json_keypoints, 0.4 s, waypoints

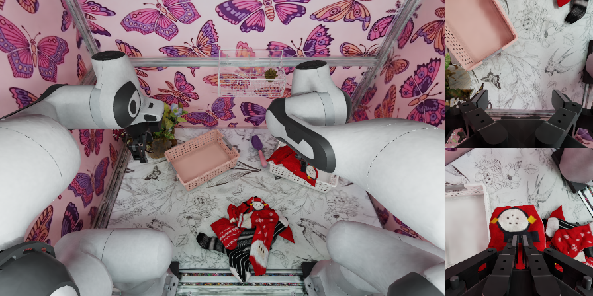R 313 -209 292, -12 -20 -97, -86 52 0, 5. L 332 316 316, -1 0 -100, -100 -2 1, 85. Camera -136 61 890, 64 1 -77, 1 -100 0
{"right": {"points": [328.1, -184.9, 408.4, 324.2, -215.9, 291.9, 302.7, -202.9, 291.8]}, "left": {"points": [332.8, 315.2, 435.7, 279.7, 314.2, 316.0, 384.6, 316.8, 315.4]}}

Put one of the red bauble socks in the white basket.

{"right": {"points": [373.5, -223.0, 389.1, 367.6, -252.9, 272.6, 350.1, -242.4, 272.6]}}
